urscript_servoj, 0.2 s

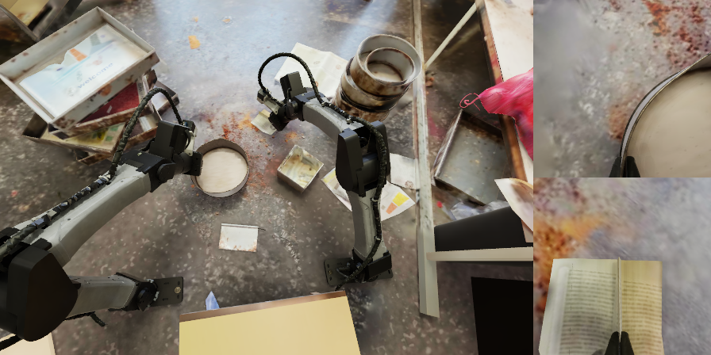R joints 16 139 111 -32 -15 -28, 547 -107 23, 39 39 -84, 74 -67 4, 2. L joints -24 94 61 -28 -5 -8, 368 161 89, 48 -12 -87, -25 -97 0, 5. Camera 52 -14 714, 36 -7 -93, -10 -99 3
servoj([0.2802, 2.4247, 1.9356, -0.5557, -0.2663, -0.4951]) # right
rq_move(248) # right
servoj([-0.4184, 1.6434, 1.0731, -0.4872, -0.0869, -0.1404]) # left
rq_move(242) # left

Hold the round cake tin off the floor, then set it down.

servoj([0.2869, 2.3276, 1.9549, -0.6530, -0.2685, -0.4204]) # right
rq_move(255) # right
servoj([-0.4443, 1.7622, 1.2465, -0.5578, -0.1079, -0.1889]) # left
rq_move(255) # left
